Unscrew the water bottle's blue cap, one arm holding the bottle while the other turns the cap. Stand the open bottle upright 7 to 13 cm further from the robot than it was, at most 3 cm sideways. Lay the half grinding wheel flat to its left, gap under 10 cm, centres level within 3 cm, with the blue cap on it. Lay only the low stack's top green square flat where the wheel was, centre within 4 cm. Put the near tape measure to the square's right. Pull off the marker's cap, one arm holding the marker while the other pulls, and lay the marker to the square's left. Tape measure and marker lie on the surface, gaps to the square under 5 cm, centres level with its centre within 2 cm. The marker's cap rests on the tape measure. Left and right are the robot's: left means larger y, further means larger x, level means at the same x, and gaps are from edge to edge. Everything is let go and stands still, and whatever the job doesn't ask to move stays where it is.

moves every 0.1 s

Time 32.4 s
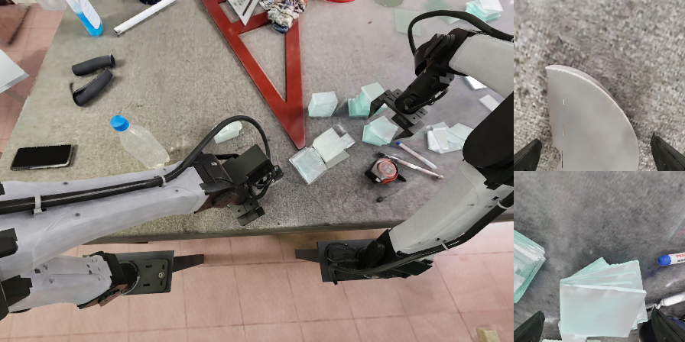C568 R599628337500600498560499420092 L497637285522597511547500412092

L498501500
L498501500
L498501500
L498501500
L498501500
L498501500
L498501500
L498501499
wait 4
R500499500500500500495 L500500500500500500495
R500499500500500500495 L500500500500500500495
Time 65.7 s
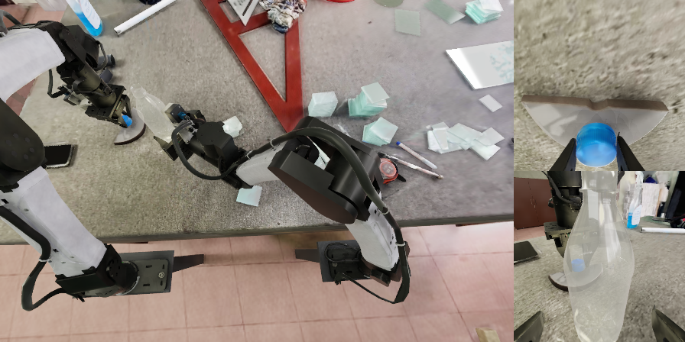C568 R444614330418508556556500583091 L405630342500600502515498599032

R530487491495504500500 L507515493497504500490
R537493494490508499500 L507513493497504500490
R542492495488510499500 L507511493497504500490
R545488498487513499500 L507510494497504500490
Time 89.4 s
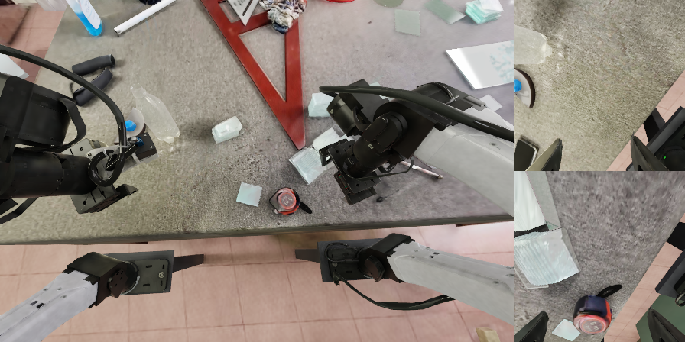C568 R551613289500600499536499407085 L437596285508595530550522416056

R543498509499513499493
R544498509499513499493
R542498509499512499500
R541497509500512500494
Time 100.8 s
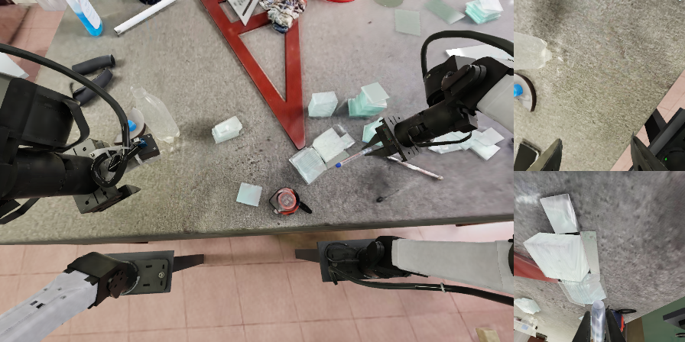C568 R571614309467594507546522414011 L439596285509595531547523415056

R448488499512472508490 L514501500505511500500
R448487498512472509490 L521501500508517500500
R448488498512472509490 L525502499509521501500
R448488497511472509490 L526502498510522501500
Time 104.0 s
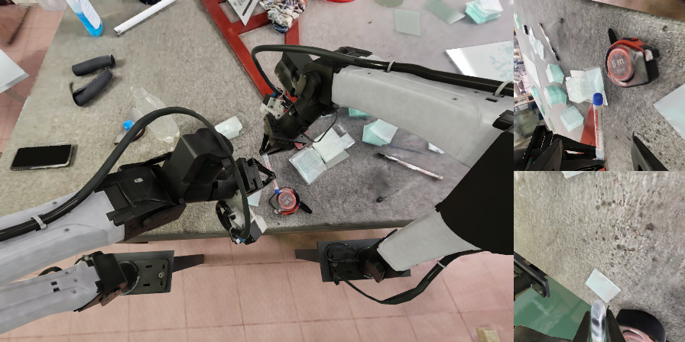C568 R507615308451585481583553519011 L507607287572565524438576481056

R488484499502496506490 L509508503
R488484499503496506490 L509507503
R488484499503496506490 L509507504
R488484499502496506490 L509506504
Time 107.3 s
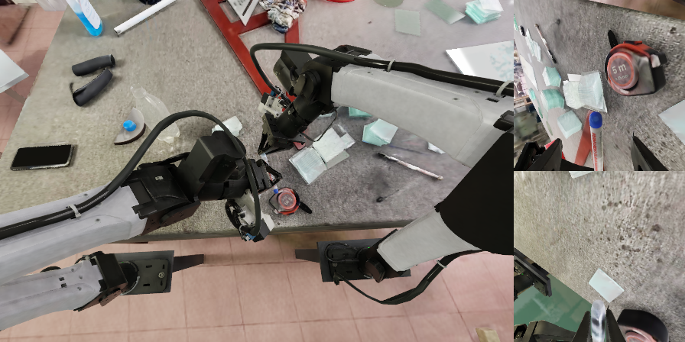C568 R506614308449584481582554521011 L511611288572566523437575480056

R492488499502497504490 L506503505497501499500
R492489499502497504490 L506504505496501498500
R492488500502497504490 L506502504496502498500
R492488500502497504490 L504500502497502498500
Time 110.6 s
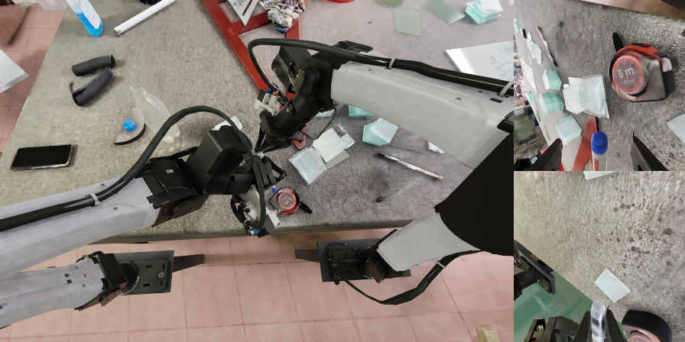C568 R504611308447583481579556523011 L514612290573565519438576478045

L500500501500500500460
L500500500500501500466
L500500499500501500483
L502497500501501499491
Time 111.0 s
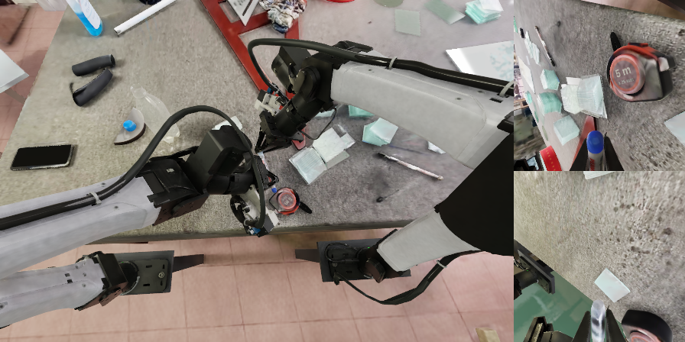C568 R504611308447583481579556524012 L514613289573566519438575478010

L502498500501501499491
L502498500501501499491
R498499507 L502498497
R495499513 L503498495
R492499521 L504498492
R489502525 L503500490
R490503521 L503501486
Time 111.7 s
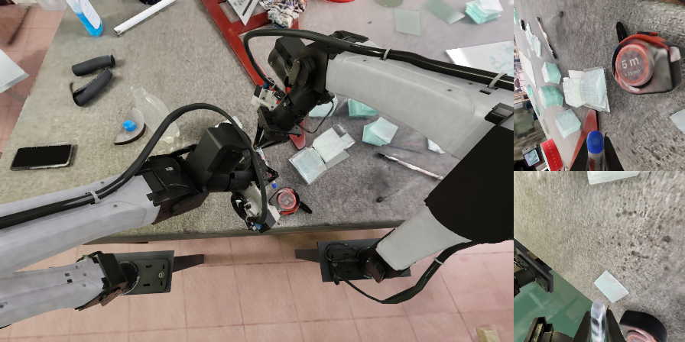C568 R503610310449583479579555527012 L514612292572565523439576476010

R491503523499504502490 L505502480499504500491
R492503526499506501490 L507501477499506500491
R492504528499507501490 L507501474498507500491
R493504528499508501490 L509501471498509499491
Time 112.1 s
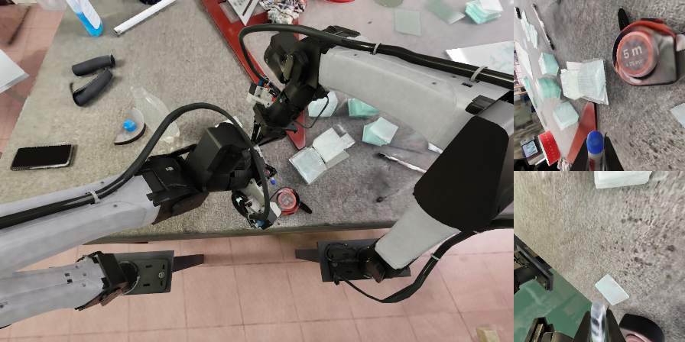C568 R501610312449583477577556531012 L512612294570566528440575474010

R494504529499509500490 L510501467498510499491
R495503530499510500490 L512500464497511498491
R495503531499510500490 L513500462497513498491
R494504521497507501490 L507501470497510498491
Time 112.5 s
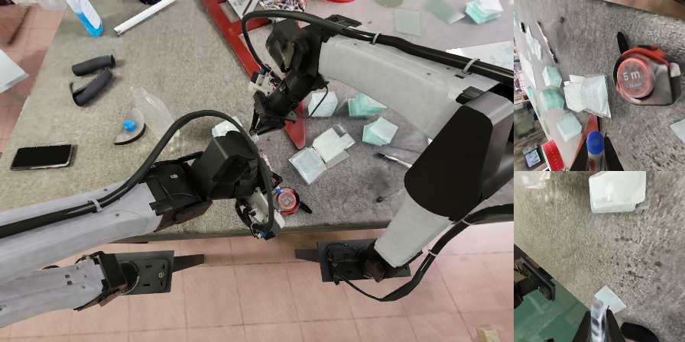C568 R500608319446583483578556528012 L516611288572565523439576477010

R495509511496504500490 L500502483498505499491
R498515506495503498490 L498503486
R500516504495502497490 L497503487
R500514504496502497490 L497503488
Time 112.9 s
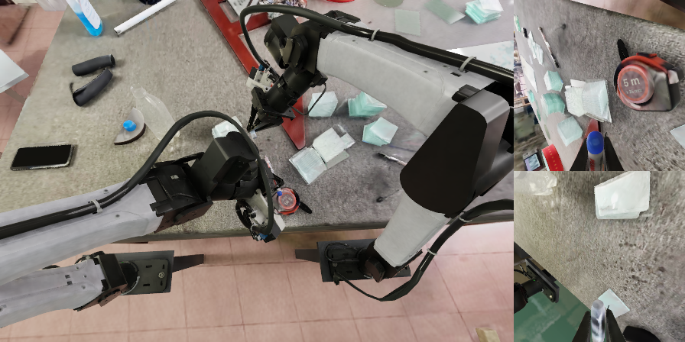C568 R499607321445582483577557528012 L516611287573565521439576477010

R500514503496502498490 L497503489
R500514503496502498490 L496503489
R501515503496502497490 L496503489
R501515503496502497490 L496503489
R501515503496502497490 L496503489
R501515503496502497490 L496503489
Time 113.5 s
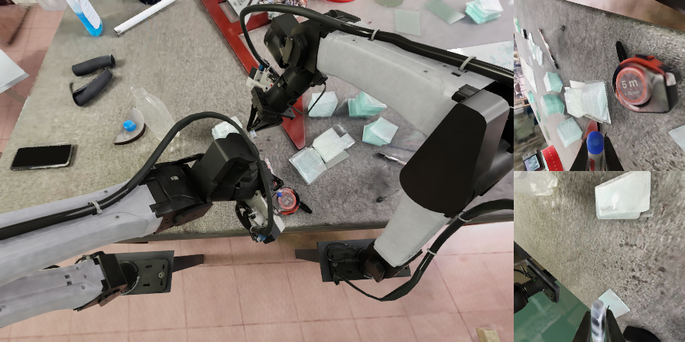C568 R499607321445582483577557528012 L516612286573565520439576477010

R501515503496502497490 L497502491
R501515503496502497490 L498500495
R501513502496502498490 L499500498
R501507502498502499490
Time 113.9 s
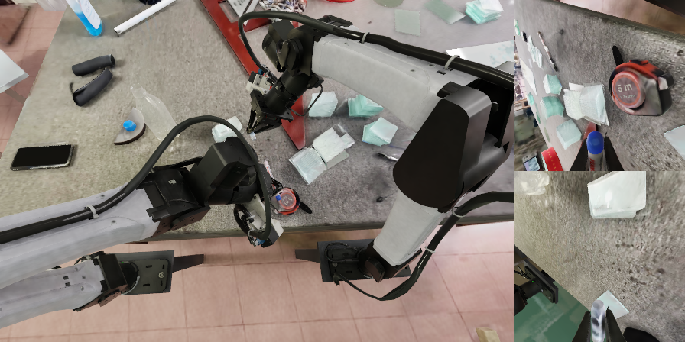C568 R499611321447582481578557525012 L516612285573565519438576478010

R501502501
hold
hold
hold
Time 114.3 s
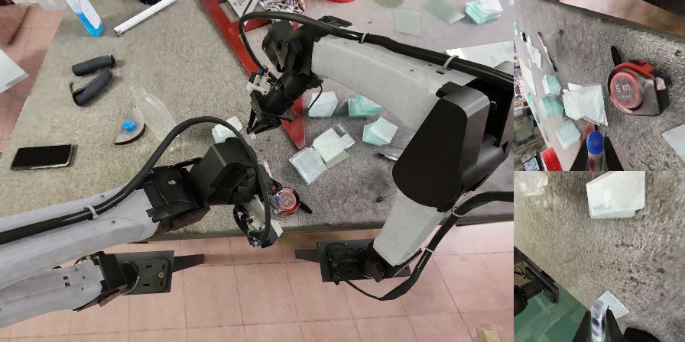C568 R499611321447582481579557524012 L515612285573566519438575478010

R501501501
hold
R501502500
hold
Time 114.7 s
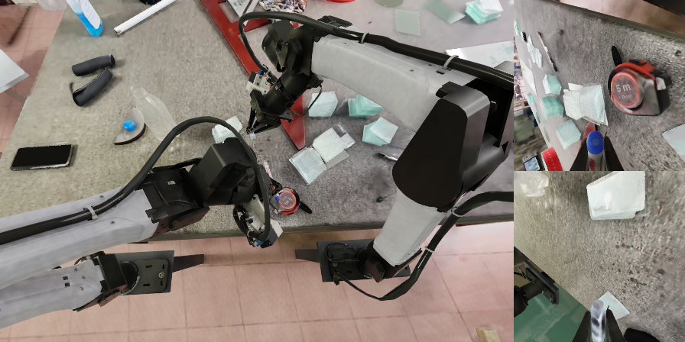C568 R499611321446582481579557524012 L515612285573565519438576478010

R502502500
R502502500
R502502500
R502502500
R507501498499502498490 L495500501499498502491
R512501496499505496490 L491500501498497504491
R524501491498511493490 L479500504495493508491
R535500486498517490490 L470499508493489511491
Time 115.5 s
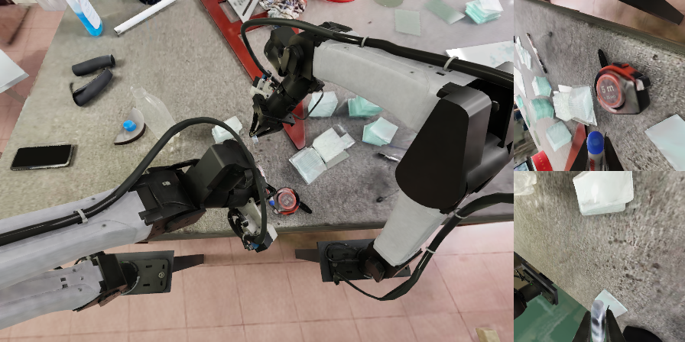C568 R502613319449584481582554518011 L511615282568572516433569473010

R542493485500521488490 L465494514493485512491
R544490486500523487490 L465488521494482512491
R546493486499524486490 L466483524495482512491
R547497485498524485490 L465484524496482512491
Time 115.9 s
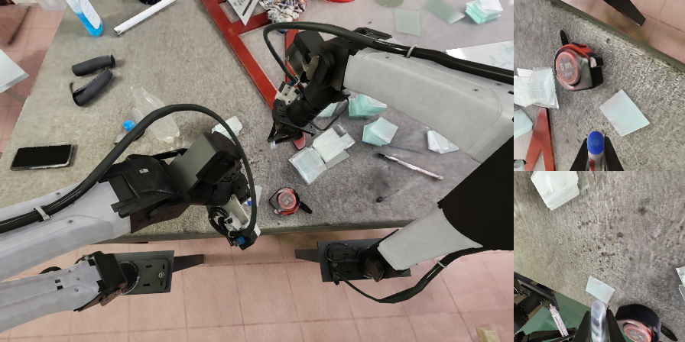C568 R514611314455589490589545498011 L497616282551585513426551456010

R547499483498524484490 L464485524496482513491
R545500482498524484490 L463487523496482513491
R539502479498525484490 L466490522496482513491
R534504476498525484490 L468495521495483514491
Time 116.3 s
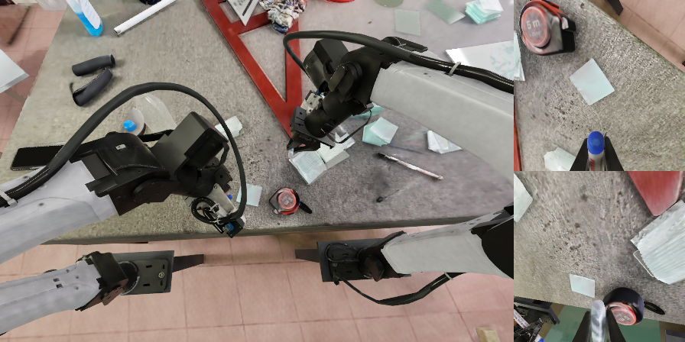C568 R526611308466594496592532476011 L484614284534593511427534440010

R523507471498526484490 L474504519494483515491
R514510468498526484490 L479513519493483517491
R504512464497526484490 L486525516492482518491
R500514464498527484490 L491530515493482518491
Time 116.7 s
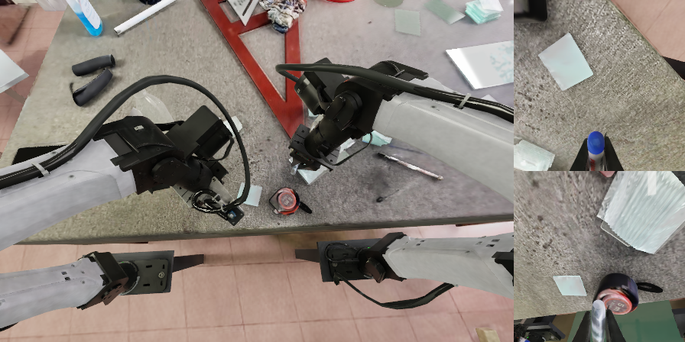C568 R527613297479598497588517456011 L478620286517598505433515427010

R498515464499528484490 L495536513493483517491
R499514467500527484490 L496537512494484516491
R502509478501523488490 L499527510497488512491
R505513484501520489490 L501520509500492508491
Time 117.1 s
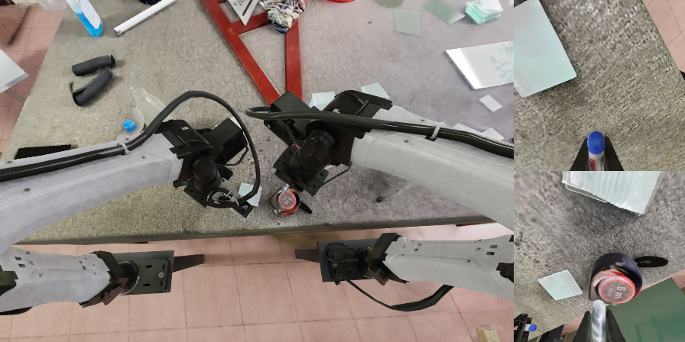C568 R522617287490599498578506438011 L476631286502600497442499418010

R507517487501516490490 L503515511502495504491
R507520486501513491490 L501516510502497503491
R506520489501510492490 L498518507501498504491
R507516493501507492490 L495515504500499505491
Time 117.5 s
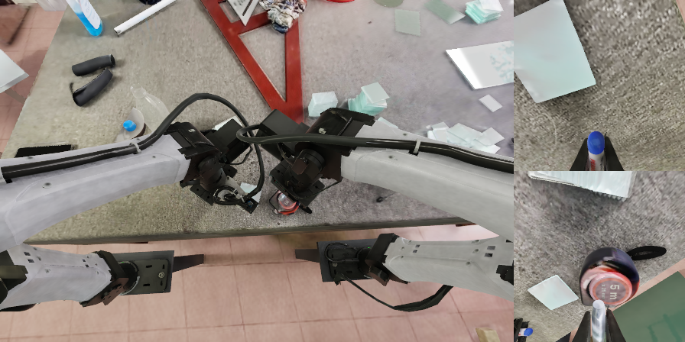C568 R522621283495600498571502430011 L479634289504600500444503417010

R508515496501505493490 L492514501499499506491
R508515498501503495490 L492511501499499506491
R509515498501502495490 L492510501499499506491
R509515498501501495490 L493510501499499506491
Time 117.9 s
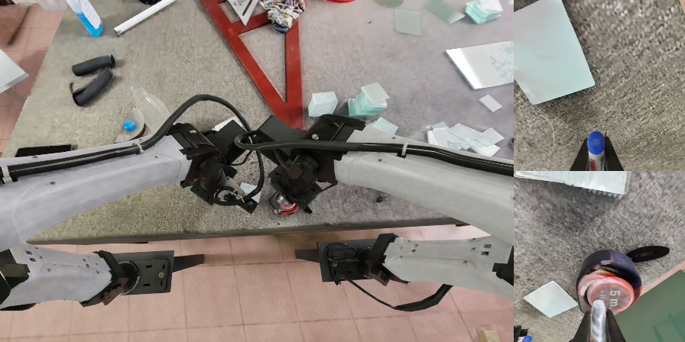C568 R521623283496600498568501427011 L479634289504600500444502417010

R509516498501500495490 L493510501499499506491
R509516497501500495490 L493510501499499505491
R509513497501500494490 L493510501499499505491
R509510497501500495490 L493510501499499505491
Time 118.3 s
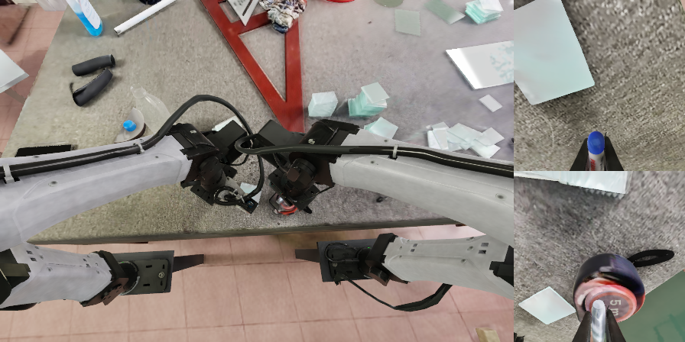C568 R521626283496600498568501427011 L478635289503600500444502417010

R509508498501499495490 L493509501499499505491
R509507498501499495490 L493509501499499505491
R509506499501499495490 L493509501499499505491
R509506498501499495490 L493509501499499505491
R509506499501499495490 L493509501499499505491
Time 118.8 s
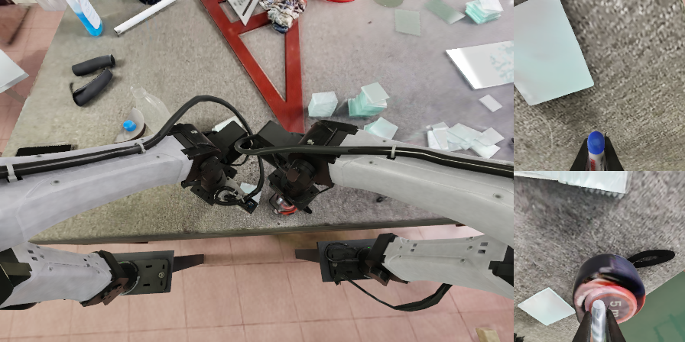C568 R521626283496600498568501427011 L478635289502600500445501417010

R509506499501499495490 L494508501499499505491
R509506499501499495490 L495505501500500503491
R509506499501499495490 L497502501
R509506499501499496490 L498501501
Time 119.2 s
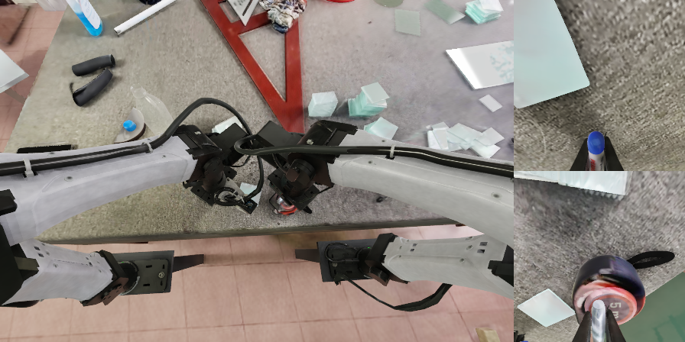C568 R522627283497600498568500427011 L477637289500600499445499417010

R508505498501499496490
R505503498
R504502499
R503502499
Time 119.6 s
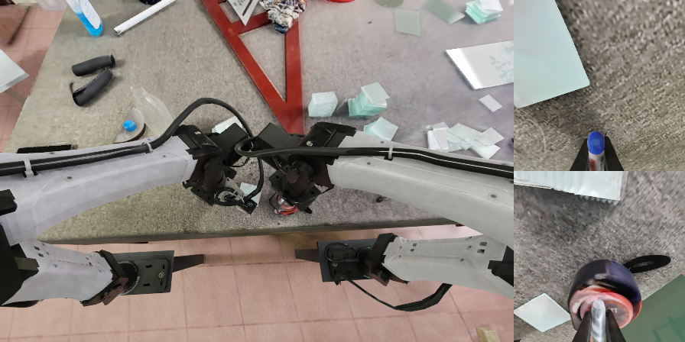C568 R523627283499600498568500427011 L477637289499600500445499417010

R503502499
R503502498
R503502498
R503502498
R503502498
R503502498
R503501499
R502501499
hold
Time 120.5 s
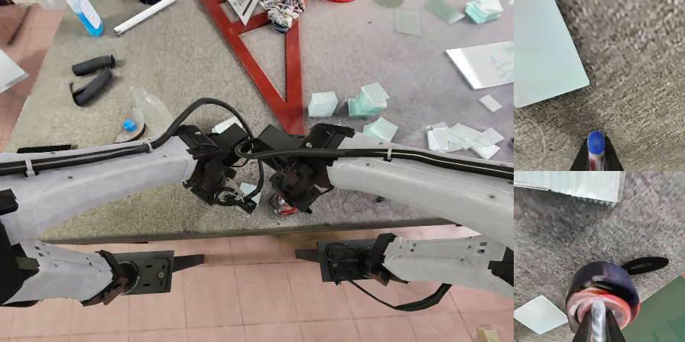C568 R523628282500600499568499427011 L477637289499600500445499417010

hold
R501500500500500500540 L500500500500500500540
R501500500500500500540 L500500500500500500540
R500500500500500500526 L500500500500500500527
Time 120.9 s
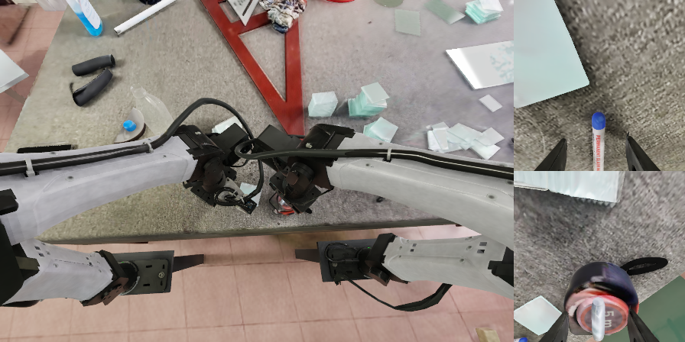C568 R524628282500600499569499427049 L477637289499600500445499417048

hold
hold
hold
hold
R500489500 L498487500
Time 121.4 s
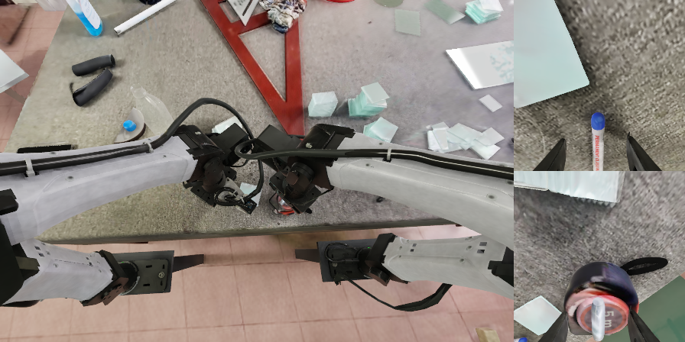C568 R524628282501600498569498427050 L477637289499600499445499417049

R500478500 L497475500
R500459503 L494454504
R496441510504500505500 L497434512504500495500
R503439513505500507500 L494428520508500492500
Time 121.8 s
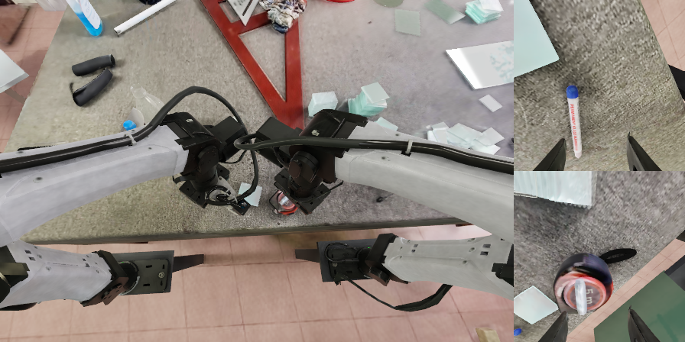C568 R527618280506600494568492427050 L471627286493600493445491417049

R511445515506500508500 L488433521508500492500
R510464513505500507500 L491456515506501494500
R502478511505498506500 L499472511506502495500
R497486508504498505500 L504482507505502496500
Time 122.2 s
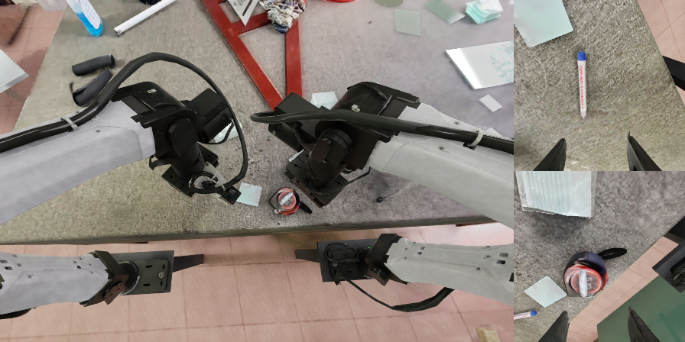C568 R531610282503600496568495427050 L468617289496600495445494417049

R497487507503499504500 L504483506505501496500
R497487507503500504500 L505483506505500496500
R496488507503500504500 L505483506505500496500
R496488507503500504500 L505483506505500496500
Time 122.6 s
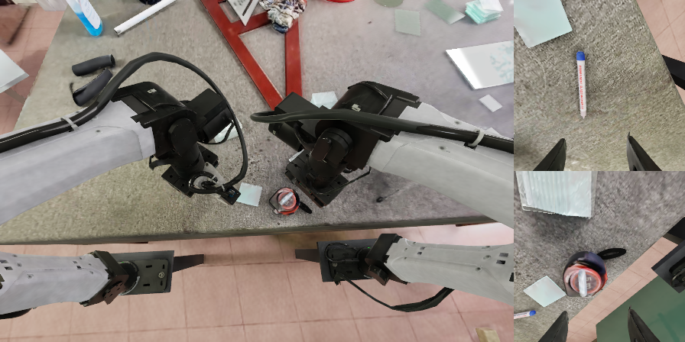C568 R531609282503600496568495427050 L468617289495600495445494417049

R496488507503500504500 L505483506505500496500
R496488507503500504500 L505483506505500496500
R496488507503500504500 L505483506505500496500
R496488507503500504500 L504486505504500496500
R497491505503500503500 L502490504503500497500
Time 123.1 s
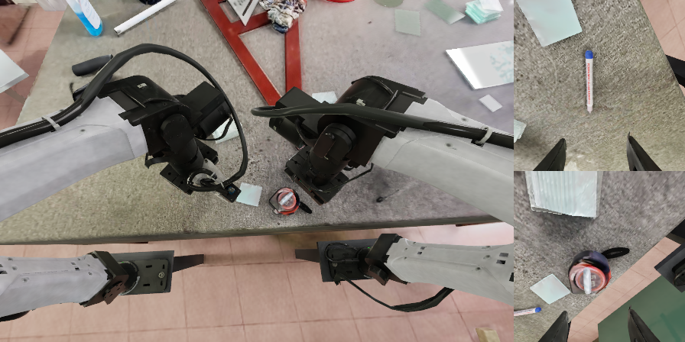C568 R530608283502600498568497427050 L469614291498600499445498417049

R499494502502500502500 L501496501
R500496501
R500496501
R500497501
R500497501
R500497501
R500497501
R500497501
R500497501
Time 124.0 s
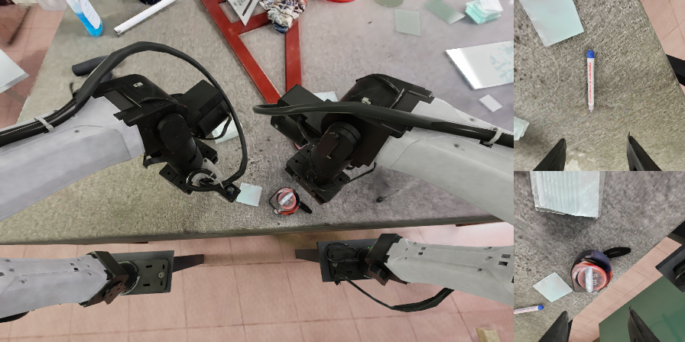C568 R530607283500600498569499427050 L469613291499600500444499417049

R499498501
hold
hold
hold
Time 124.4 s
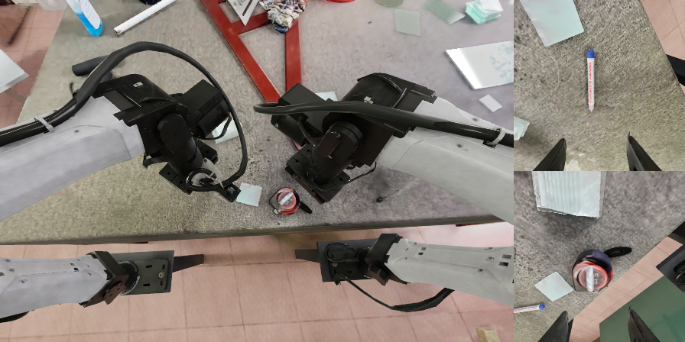C568 R530607283500600499568499427050 L469613291499600500444499417049

hold
hold
hold
hold
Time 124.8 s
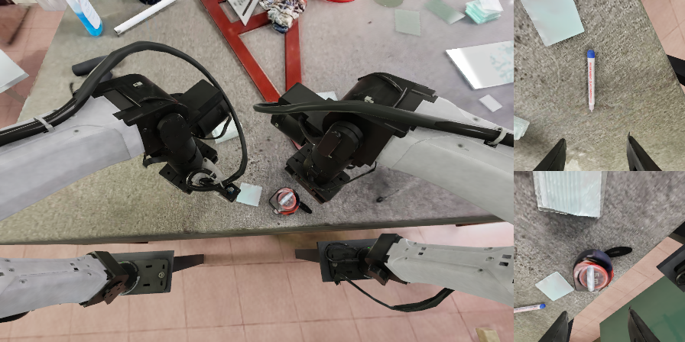C568 R530606283500600499568499427050 L469613291499600500444499417049

hold
hold
hold
hold
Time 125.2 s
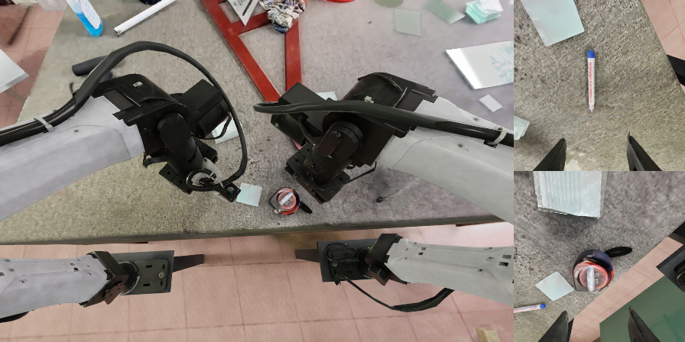C568 R530606283500600499568499427050 L469613291499600500444499417049

done
